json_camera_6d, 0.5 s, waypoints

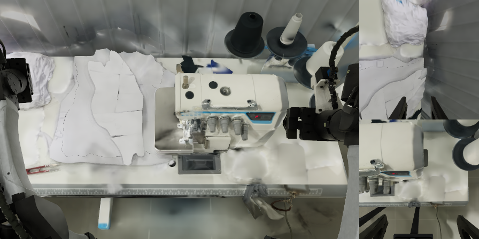R 287 10 642, -2 0 100, 100 3 2, 93. L -395 -107 718, -26 -25 93, -3 -96 -27, 32. Camera 879, 2 -45 -89
{"right": {"position": [0.287, 0.010, 0.642], "rotation": [0.031, -1.000, -0.001, 0.999, 0.031, 0.020], "gripper": 0.093}, "left": {"position": [-0.395, -0.107, 0.718], "rotation": [-0.964, 0.095, -0.246, -0.027, -0.964, -0.266], "gripper": 0.032}}

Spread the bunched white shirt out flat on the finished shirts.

{"done": true}
